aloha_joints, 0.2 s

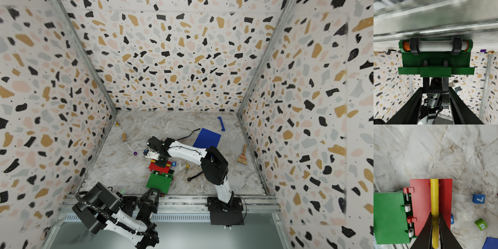R joints 60 113 91 -53 -5 -15, 209 81 87, 6 26 -96, 97 -25 -1, 12. L joints -123 103 44 -75 -64 41, 46 94 88, 93 -23 -30, 23 97 -1, 47. Camera -133 -52 872, 64 -3 -76, 0 -100 4
[-2.154, 1.805, 0.759, -1.314, -1.120, 0.720, 0.51, 1.045, 1.977, 1.596, -0.925, -0.086, -0.269, 0.13]

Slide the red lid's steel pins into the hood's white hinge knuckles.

[-2.154, 1.806, 0.759, -1.314, -1.120, 0.720, 0.03, 1.048, 1.971, 1.569, -0.923, -0.087, -0.276, 0.00]
